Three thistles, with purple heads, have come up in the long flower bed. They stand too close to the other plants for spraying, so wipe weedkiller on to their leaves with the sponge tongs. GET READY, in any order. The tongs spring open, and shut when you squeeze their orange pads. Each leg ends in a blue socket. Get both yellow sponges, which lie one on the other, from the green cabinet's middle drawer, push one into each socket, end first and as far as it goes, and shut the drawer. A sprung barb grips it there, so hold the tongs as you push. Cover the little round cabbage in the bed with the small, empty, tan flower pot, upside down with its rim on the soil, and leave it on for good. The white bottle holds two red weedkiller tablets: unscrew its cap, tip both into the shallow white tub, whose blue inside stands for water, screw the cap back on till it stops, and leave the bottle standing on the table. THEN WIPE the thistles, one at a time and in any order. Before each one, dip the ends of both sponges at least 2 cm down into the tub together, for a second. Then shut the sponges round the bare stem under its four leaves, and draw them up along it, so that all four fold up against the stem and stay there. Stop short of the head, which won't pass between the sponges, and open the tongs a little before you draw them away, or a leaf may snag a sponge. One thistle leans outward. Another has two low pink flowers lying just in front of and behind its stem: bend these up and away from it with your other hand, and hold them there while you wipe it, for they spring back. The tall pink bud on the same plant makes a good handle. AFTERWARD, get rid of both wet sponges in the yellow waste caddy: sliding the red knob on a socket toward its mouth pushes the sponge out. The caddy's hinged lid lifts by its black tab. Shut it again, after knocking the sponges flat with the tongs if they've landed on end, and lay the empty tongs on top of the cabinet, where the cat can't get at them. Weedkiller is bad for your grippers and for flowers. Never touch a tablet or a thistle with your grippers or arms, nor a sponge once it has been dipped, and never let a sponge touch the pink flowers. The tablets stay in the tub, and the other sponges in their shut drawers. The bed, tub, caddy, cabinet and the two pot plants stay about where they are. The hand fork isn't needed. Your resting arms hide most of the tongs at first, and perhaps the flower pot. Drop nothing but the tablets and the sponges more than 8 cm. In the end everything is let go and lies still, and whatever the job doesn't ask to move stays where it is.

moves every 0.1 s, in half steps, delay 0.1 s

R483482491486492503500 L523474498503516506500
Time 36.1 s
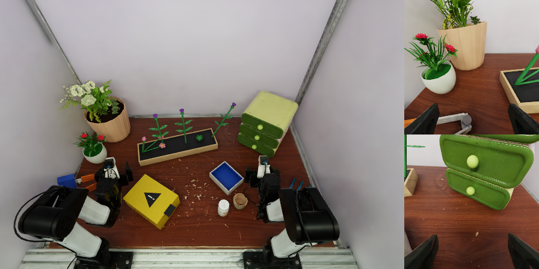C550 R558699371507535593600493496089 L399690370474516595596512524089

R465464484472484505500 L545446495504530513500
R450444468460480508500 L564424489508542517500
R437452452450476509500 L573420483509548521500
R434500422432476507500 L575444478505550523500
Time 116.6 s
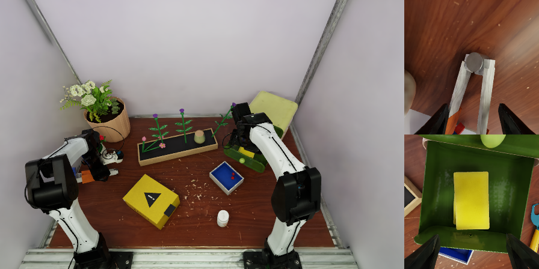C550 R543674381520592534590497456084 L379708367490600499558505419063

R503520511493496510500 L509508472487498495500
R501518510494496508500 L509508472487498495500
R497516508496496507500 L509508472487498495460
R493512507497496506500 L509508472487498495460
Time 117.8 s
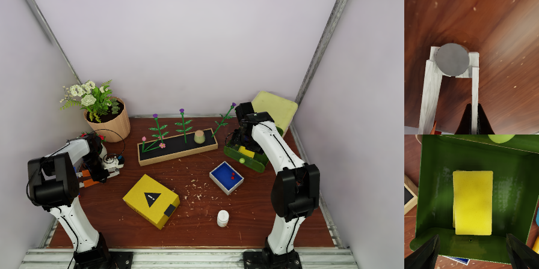C550 R544677382514594531591500458084 L380711361494599489559495420004

L498492510
hold
hold
L499504496
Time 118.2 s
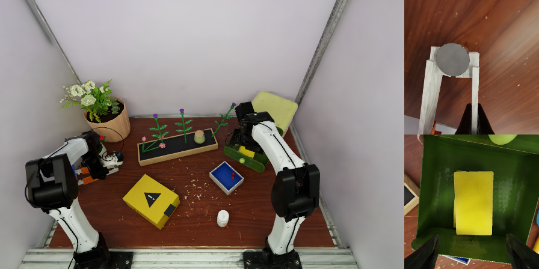C550 R544677382514594531591500458084 L380709363493600493560499420004

L500504497
L500504497
L500504497
L500504497
L500504497
L500502497
L500502497
L505506487
L510510476
L515512466
L519508462
L515504478
L509504489
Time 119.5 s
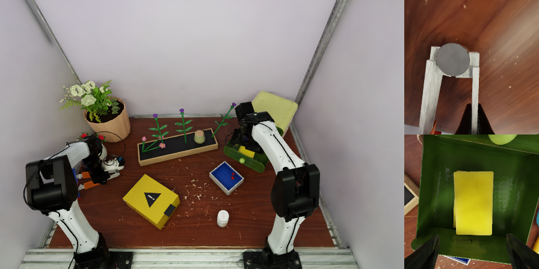C550 R544677382514594531591500458084 L382712358493599491560496420004

L504510496
L503514497
L503510497
L503506497
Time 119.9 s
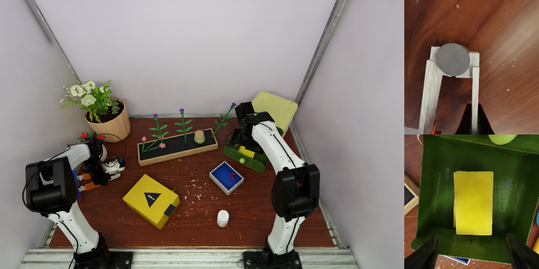C550 R544677382514594531591500458084 L382713358493599492560498420004

L503504494500502500521
L504504493500502500521
L504504490499502499515
L506502492
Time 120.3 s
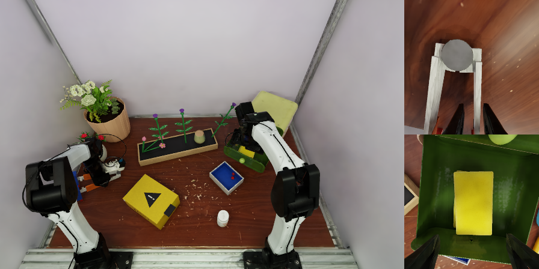C550 R544677382514594531591500458084 L382713358492599492560499420023

L504500496
L504498499
L504500499
L504500499
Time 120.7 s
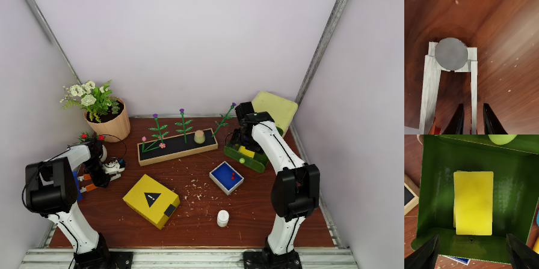C550 R544677382514594531591500458084 L382713358492599493560499420023

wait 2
L501478499
L501452499
L501434501
L500422511
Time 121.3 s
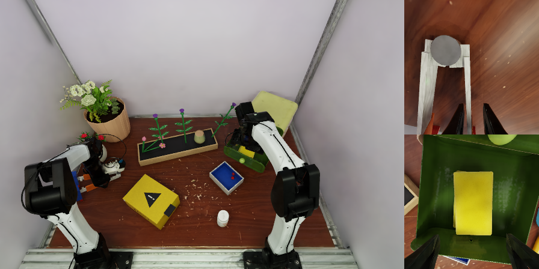C550 R544677382514594531591500458084 L382709357492599492560498420023

L502436520500508500527
L505454523499516499527
L506468527496522498539
L505476531494524500525
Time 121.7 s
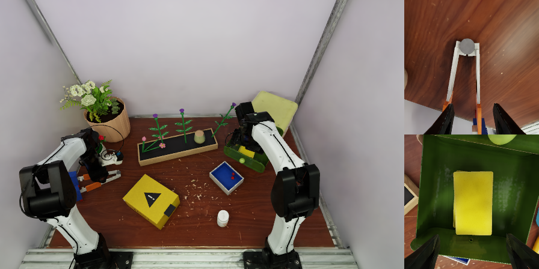C550 R544677382514594531591500458084 L382700361492600496556501417055

L502490523493518498513
L501506510490512498500
L499514499490506498500
L499514499493502498500
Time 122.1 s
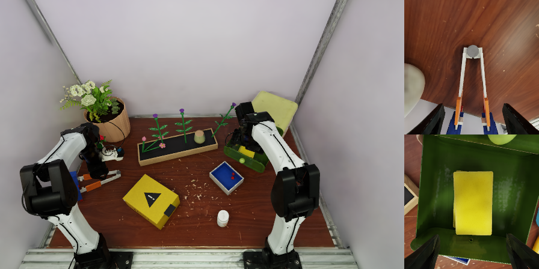C550 R544677382514594531591500458084 L383697364491600496548501413074

L497512503494500500500
L497512503
L497510503
L497506503
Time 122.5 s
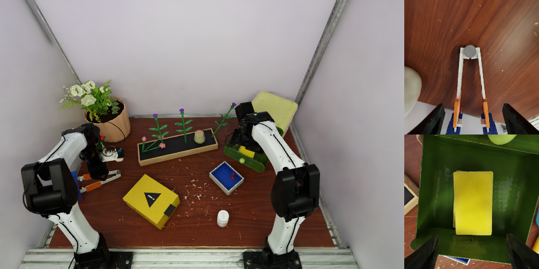C550 R544677382514594531591500458084 L383698364492599494548499412074

hold
hold
hold
hold
